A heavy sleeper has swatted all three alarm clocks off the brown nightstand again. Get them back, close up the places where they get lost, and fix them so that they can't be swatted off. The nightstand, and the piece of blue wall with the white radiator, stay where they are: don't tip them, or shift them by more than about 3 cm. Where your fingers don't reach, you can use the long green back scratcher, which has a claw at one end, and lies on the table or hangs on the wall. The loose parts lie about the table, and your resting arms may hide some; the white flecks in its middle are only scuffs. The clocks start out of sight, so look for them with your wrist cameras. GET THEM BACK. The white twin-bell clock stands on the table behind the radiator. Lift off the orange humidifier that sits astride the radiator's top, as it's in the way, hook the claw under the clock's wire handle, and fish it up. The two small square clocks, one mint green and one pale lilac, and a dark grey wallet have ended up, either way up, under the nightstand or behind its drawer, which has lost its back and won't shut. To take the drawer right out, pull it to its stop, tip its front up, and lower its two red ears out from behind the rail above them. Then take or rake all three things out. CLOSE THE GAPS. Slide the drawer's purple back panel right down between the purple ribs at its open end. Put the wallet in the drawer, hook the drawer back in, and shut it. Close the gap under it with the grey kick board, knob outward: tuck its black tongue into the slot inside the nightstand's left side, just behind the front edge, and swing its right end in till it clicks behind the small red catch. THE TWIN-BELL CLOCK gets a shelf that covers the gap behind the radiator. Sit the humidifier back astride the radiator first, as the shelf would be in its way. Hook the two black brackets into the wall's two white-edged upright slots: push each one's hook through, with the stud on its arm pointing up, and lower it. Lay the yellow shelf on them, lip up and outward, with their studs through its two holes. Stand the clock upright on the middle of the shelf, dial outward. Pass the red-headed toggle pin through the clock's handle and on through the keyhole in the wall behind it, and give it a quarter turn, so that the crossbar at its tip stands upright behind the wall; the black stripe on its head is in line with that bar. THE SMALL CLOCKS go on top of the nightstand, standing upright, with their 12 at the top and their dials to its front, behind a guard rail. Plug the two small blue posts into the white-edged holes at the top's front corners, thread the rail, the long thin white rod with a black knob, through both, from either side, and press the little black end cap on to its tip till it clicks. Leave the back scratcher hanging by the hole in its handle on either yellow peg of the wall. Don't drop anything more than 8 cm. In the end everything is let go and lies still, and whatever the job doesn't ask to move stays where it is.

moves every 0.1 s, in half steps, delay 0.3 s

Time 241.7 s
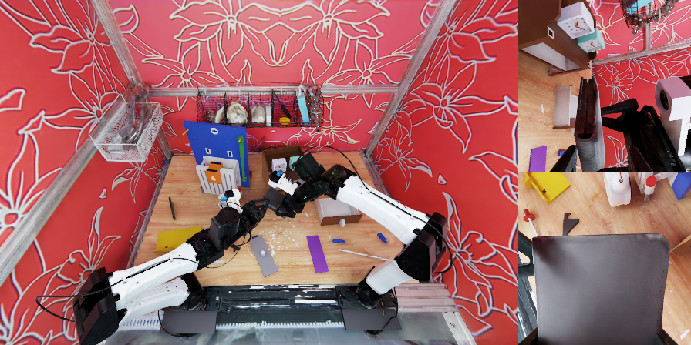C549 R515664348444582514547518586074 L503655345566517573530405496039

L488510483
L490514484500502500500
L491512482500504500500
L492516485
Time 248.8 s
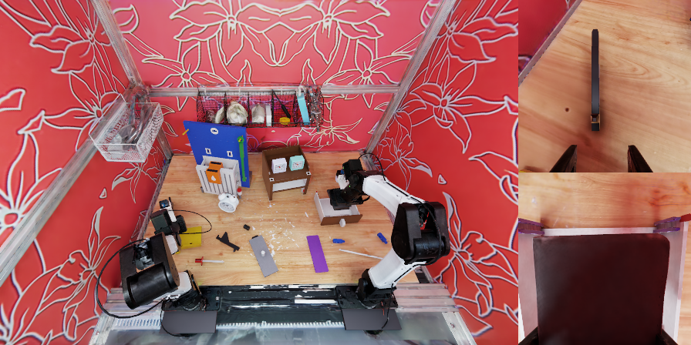C549 R584697373500596527600499505074 L404708361473563573594500535039

hold
hold
hold
hold
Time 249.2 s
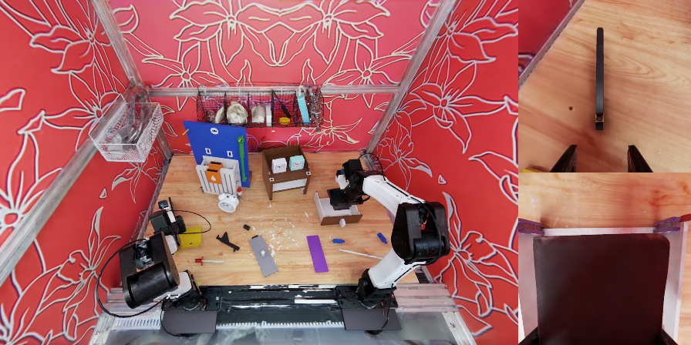C549 R584697373500596527600499505074 L403708360472563572593500536039

R496518518513500501500
R492538536525500503500
R493556530525500503500
R496550527523500502500
R497536525519502502500
R496516527517502501500
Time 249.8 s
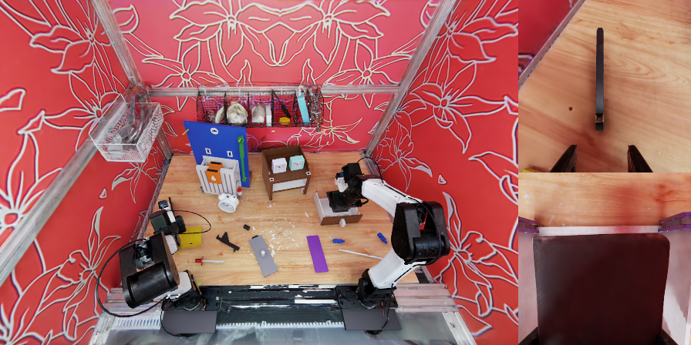C549 R584702372500596528600499505074 L403708360472563573593499536039

R496512527514502502500
R498512523513500501500
R496518518511500501500
R498510514508500502500
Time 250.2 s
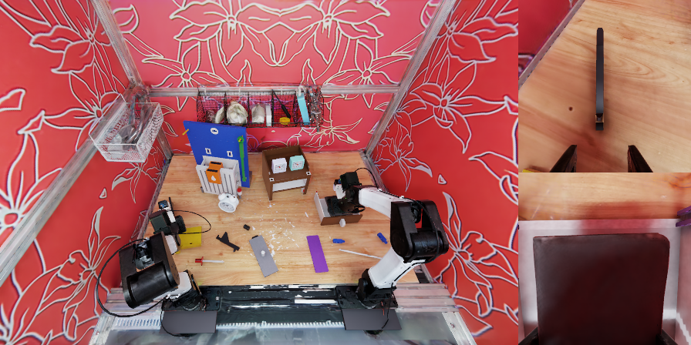C549 R584710372499595532600499505074 L403708360472563573593499536039

R498506514508500502500
R499504513506500501500
R498510508
R497512505502500501500
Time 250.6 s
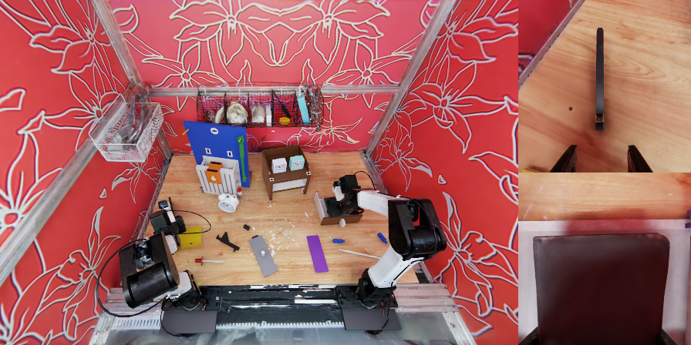C549 R584714372499594534600499505074 L403708360472563573593499536039

R498516499
R498512499
R498510499
R499508497
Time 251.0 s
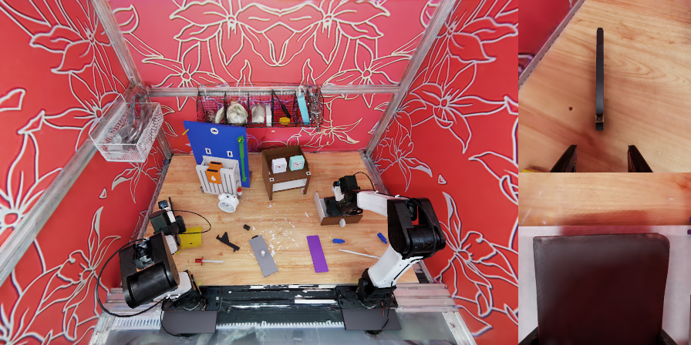C549 R584715373499594535600499505074 L403708360472563573593499536039

R499508497
R499508497
R499508497
R499508497
R499508497
R497508496
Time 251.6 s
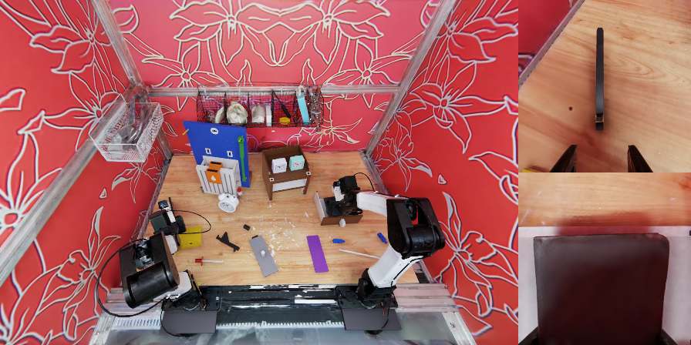C549 R584715373499593536600499505074 L403708360472563573593499536039

R497506496
R498506495
R498504495
R498504495
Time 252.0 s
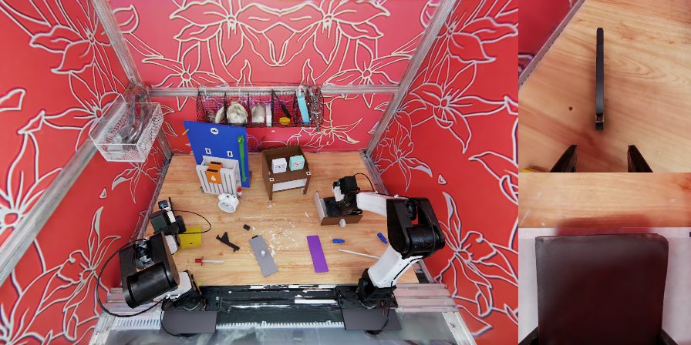C549 R584715374499593536600499505074 L403708360472563573593499536039

R498504495
R498504495
R498504495
R498504495
R498504495
R500504496
R500504496 L492508518
R500504496 L484514534504500502500
R498504495 L479516545
R498504495 L474496552513498506500
R498504495 L473478553516498508500
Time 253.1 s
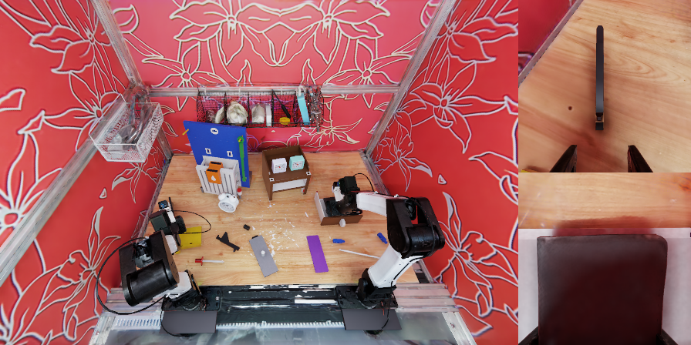C549 R584716374499593536600499505074 L403709360473563572593499536039

R500504496 L478478547514498507500
R500504496 L485484537511498505500
R498504495 L488492530507500503500
R498504495 L490498526
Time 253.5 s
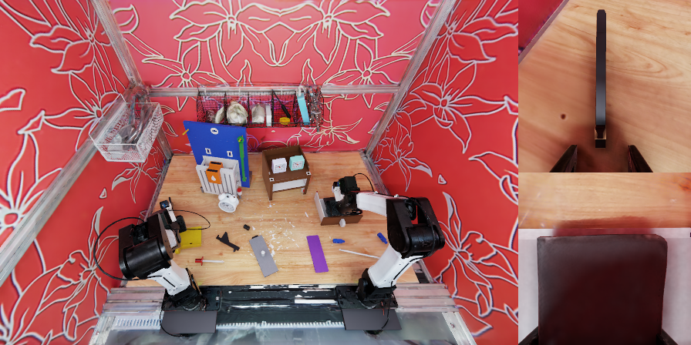C549 R584716374499593536600499505074 L401715364473565571593499536039

R498504495 L492498527503500504500
R500504496 L494498526
R500504496 L496498518
R498504495 L496498514
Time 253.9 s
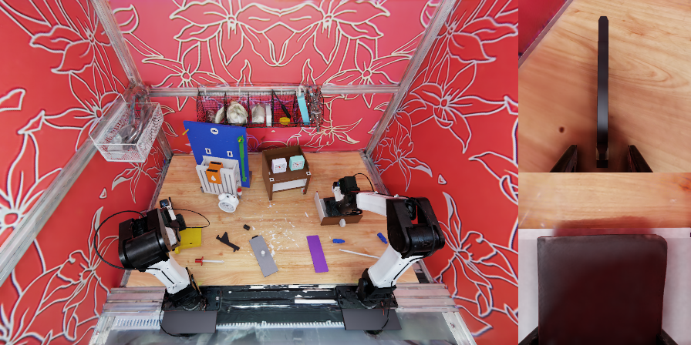C549 R584716374499593536600499505074 L399716367473564572593499536039

R498504495 L498498510
R500504496 L498498510
R500504496 L498498508
R498504495 L498498508
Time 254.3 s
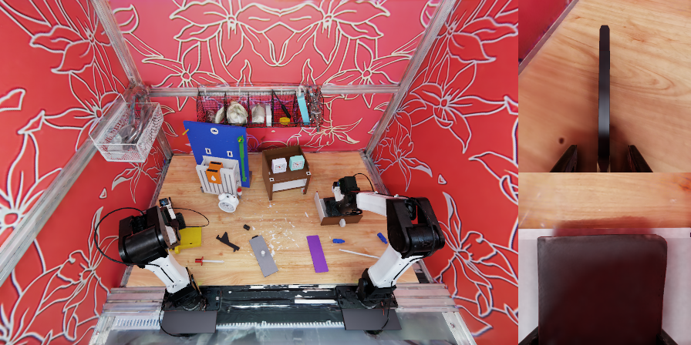C549 R584716374499593536600499505074 L398716369472563573593499536039

R498504495 L501498507
R500504496 L502498505
R500504496
R498504495
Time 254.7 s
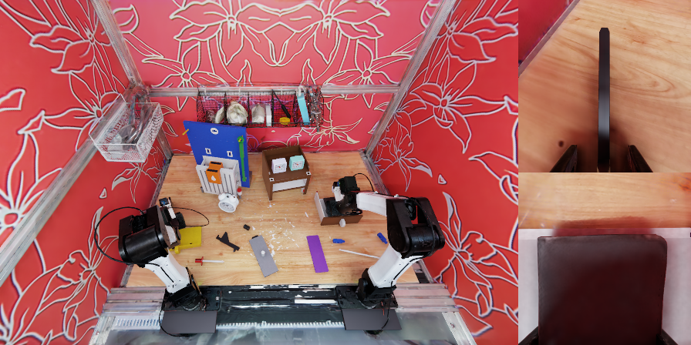C549 R584716374499593536600499505074 L398716369472562573593499536039

R498504495
R500504496
R500504496
R498504495
